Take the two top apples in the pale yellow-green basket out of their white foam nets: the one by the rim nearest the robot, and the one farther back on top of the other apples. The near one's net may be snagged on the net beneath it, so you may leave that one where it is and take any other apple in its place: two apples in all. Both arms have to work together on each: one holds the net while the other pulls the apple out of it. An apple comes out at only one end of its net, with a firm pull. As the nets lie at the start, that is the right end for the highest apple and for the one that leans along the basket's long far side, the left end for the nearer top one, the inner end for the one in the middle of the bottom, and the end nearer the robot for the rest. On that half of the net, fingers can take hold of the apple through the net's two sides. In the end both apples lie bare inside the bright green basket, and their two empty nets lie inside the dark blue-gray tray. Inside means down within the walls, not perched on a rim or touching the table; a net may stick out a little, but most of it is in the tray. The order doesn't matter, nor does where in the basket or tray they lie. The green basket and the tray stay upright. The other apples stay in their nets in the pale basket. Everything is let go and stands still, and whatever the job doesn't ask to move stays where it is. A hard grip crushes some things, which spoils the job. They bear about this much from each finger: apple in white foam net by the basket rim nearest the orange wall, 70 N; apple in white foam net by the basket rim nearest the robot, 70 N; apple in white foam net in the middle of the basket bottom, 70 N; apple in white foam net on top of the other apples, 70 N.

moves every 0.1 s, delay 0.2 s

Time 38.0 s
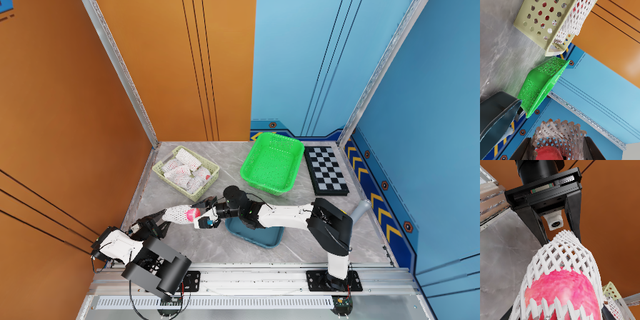C549 R455674333402521502486430570055 L432679336547528584468417546042

R499497501 L504499499
R500496504 L502499499
R499497502 L502499499
R499496502 L502499499499500498532
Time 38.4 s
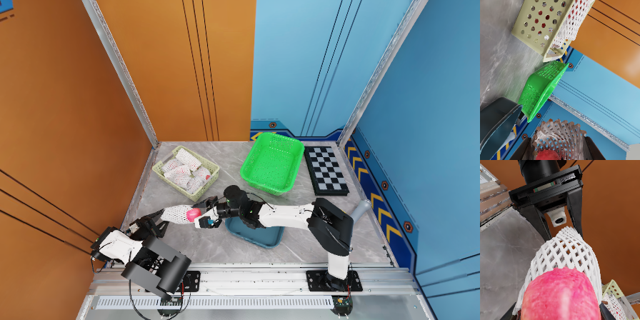C549 R456675333402522501485431571055 L430679336545528585470415544041

R499497502 L502499499499500498532
R499497502 L502499499499500498527
R499496502
R499496502 L501502499
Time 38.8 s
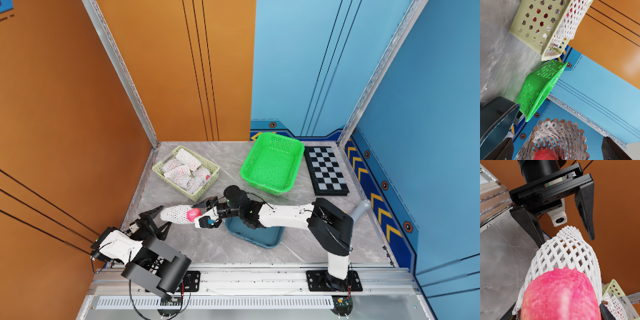C549 R456675333402522501485431571055 L430679337545527585468416543071

R499496502 L500502499
R499496502 L505501499499503502500
R499495502 L511500499500505503500
R499496501 L516498499501507505500
R499496501 L517498498501507506500
